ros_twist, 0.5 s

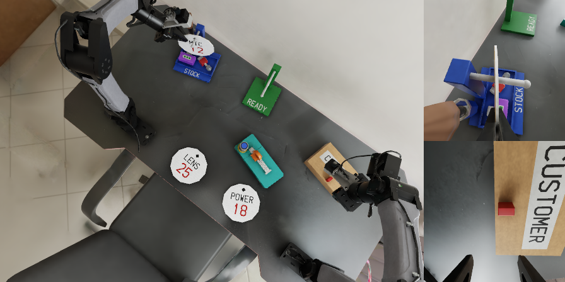R 256 -316 94, 0 0 -100, 97 -22 0, 50. L 336 405 137, 35 -67 -66, -89 -45 -2, 2. Camera -6 7 952, 15 12 -98, 63 -78 0

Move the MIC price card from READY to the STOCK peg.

right_twist: {linear: {x: 0.000, y: 0.000, z: 0.000}, angular: {x: 0.00, y: 0.00, z: 0.00}}
right_gripper: {position: 0.050}
left_twist: {linear: {x: 0.011, y: 0.003, z: 0.000}, angular: {x: 0.00, y: 0.00, z: 0.00}}
left_gripper: {position: 0.000}
